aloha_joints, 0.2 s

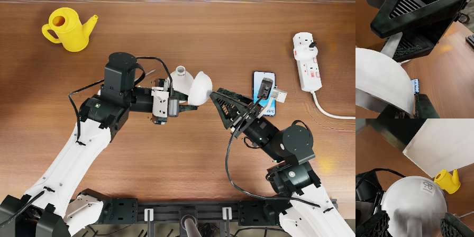R joints 22 43 22 27 -25 52, 252 -65 309, 67 74 8, 52 -38 -76, 43. L joints -21 75 52 -12 66 55, 244 -3 279, 0 -97 -22, -92 9 -38, 6. Camera 4 33 929, 30 0 -95, 0 -100 0
[-0.361, 1.306, 0.915, -0.215, 1.157, 0.956, 0.07, 0.390, 0.747, 0.381, 0.464, -0.433, 0.909, 0.49]

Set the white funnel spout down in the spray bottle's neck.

[-0.361, 1.306, 0.918, -0.218, 1.165, 0.935, 0.00, 0.383, 0.727, 0.377, 0.447, -0.441, 0.894, 0.50]
